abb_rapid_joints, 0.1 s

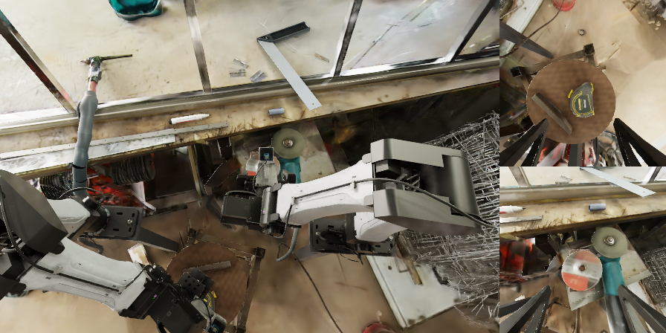R joints 86 91 34 -25 51 78, 144 -97 155, 78 4 -63, 7 -100 3, 94. L joints -125 106 40 -7 -2 -6, -177 56 67, -14 -26 -96, -88 48 0, 91. Camera -101 -67 823, 37 2 -93, 6 -100 0
T_ROB_R: MoveAbsJ [86.4,91.4,33.8,-24.8,50.9,77.8], vmax, fine, tool0;
T_ROB_R: g_MoveTo 94.2;
T_ROB_L: MoveAbsJ [-124.9,105.9,39.9,-7.0,-1.8,-6.1], vmax, fine, tool0;
T_ROB_L: g_MoveTo 91.5;

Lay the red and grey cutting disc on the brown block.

T_ROB_R: MoveAbsJ [86.4,90.0,34.0,-25.2,49.0,77.5], vmax, fine, tool0;
T_ROB_R: g_MoveTo 94.6;
T_ROB_L: g_MoveTo 91.8;
